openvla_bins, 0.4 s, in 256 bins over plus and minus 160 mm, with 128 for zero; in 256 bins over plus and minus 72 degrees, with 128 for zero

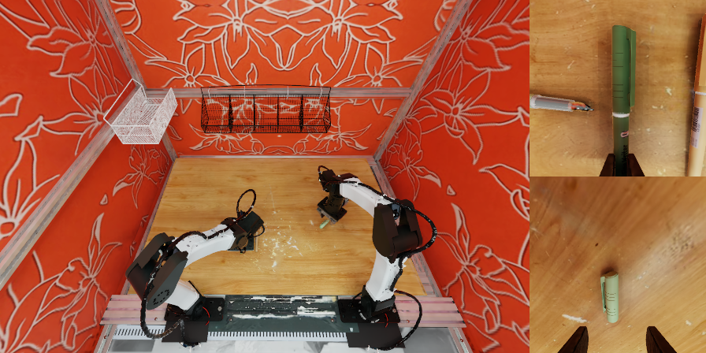R 271 184 922, 1 67 74, 66 55 -51, 45. L -95 274 881, -5 36 93, 100 1 5, 9. Camera 880, -1 -64 -76

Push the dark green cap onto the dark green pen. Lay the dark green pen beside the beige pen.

128 129 127 127 129 128 125 128 132 132 128 128 128 1
